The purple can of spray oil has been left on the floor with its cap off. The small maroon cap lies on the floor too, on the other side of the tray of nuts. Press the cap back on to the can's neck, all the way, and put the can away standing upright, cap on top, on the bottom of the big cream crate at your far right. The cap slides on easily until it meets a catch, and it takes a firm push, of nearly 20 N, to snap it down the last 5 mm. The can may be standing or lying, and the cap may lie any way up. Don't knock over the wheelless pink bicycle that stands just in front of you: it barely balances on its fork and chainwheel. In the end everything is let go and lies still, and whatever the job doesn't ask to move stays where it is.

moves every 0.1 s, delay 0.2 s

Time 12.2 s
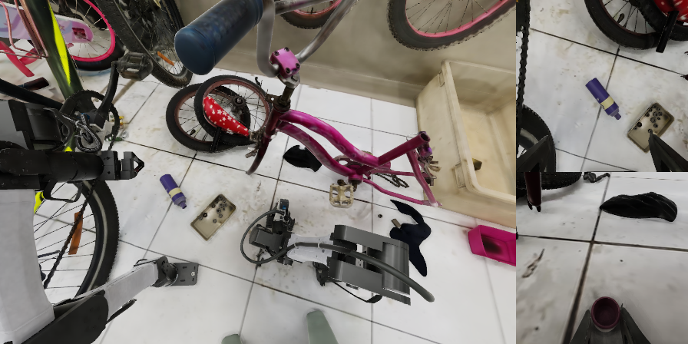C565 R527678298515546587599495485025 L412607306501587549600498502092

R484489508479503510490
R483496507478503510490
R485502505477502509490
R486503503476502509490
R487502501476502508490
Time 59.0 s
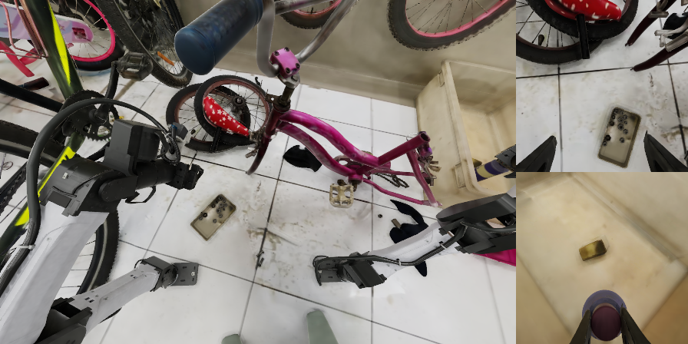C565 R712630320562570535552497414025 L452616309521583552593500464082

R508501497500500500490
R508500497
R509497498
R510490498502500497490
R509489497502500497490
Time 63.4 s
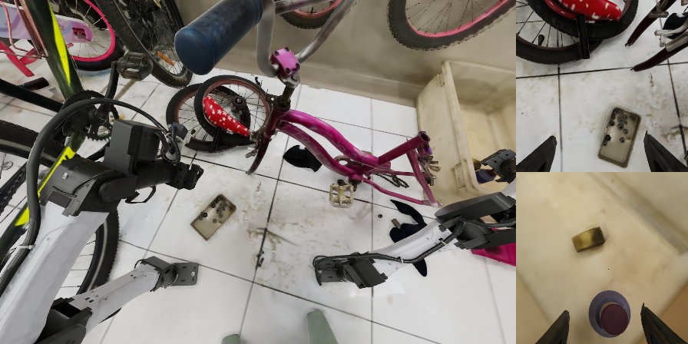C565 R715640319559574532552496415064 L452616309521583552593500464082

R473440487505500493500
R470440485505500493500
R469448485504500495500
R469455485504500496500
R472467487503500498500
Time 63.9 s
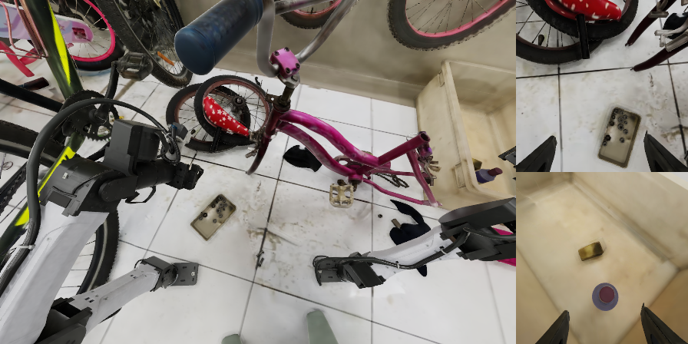C565 R708620315566566537552496415064 L452616309521583552593500464082

R475476489
R482490493
R489500496
R492501498
R492501498
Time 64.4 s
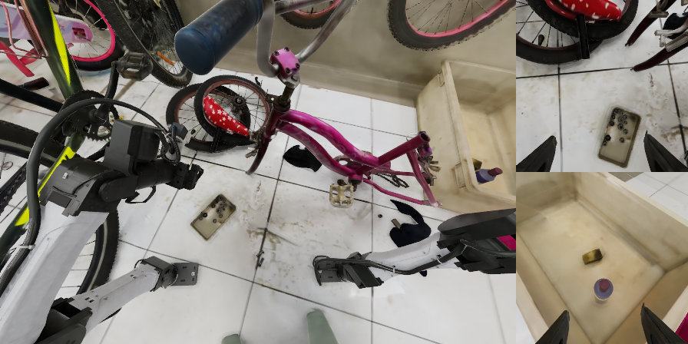C565 R701606311569561539552496415064 L452616309521583552593500464082

R492501498
R492501498
R492501497
R493500498
R495500498
R496502498
R496504499
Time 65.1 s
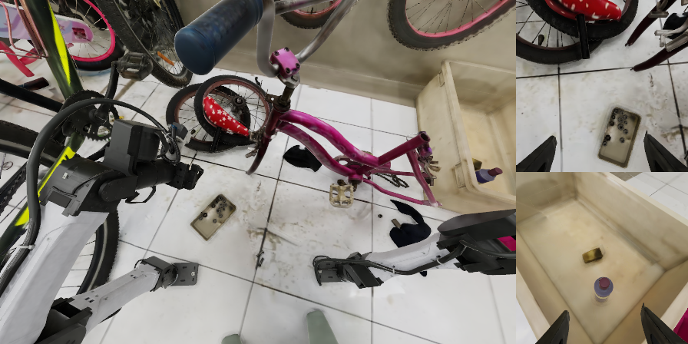C565 R701606311569561539552496415064 L452616309521583552593500464082

R496503499
R497502499
R498502499
R498501499
R498501499
R498501499
R498501500
R498501500
R498501499
R498501499
R498501499
R498501499
R498501499
R498501499
hold
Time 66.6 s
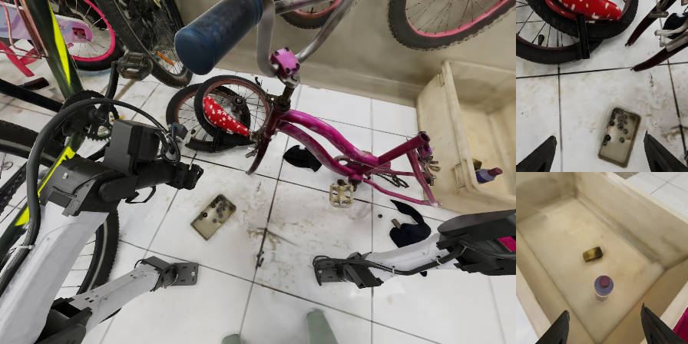C565 R700606311568562539552497415064 L452616309521583552593500464082

hold
hold
hold
hold
hold
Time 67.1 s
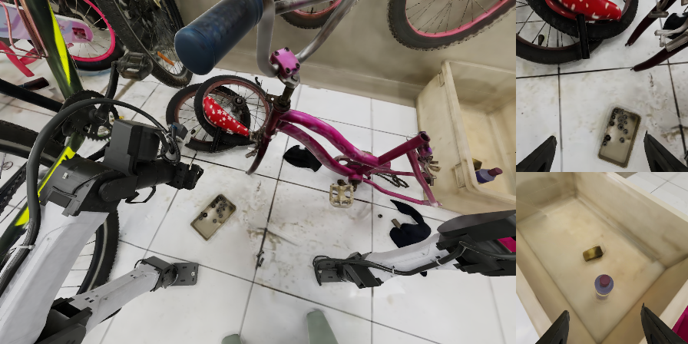C565 R700607310568562539552497414064 L452616309521583552593500464082

hold
hold
hold
hold
hold
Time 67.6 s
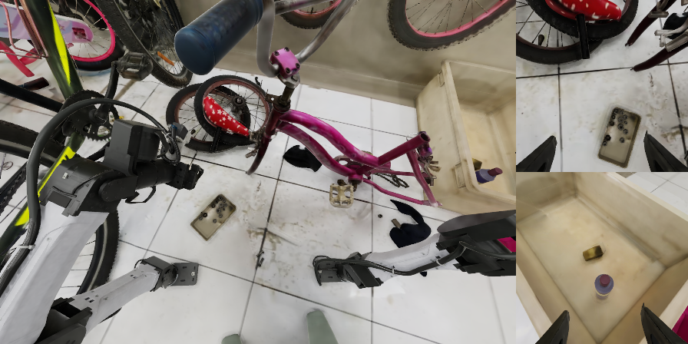C565 R700607310568562539552497414064 L452616309521583552593500464082

done
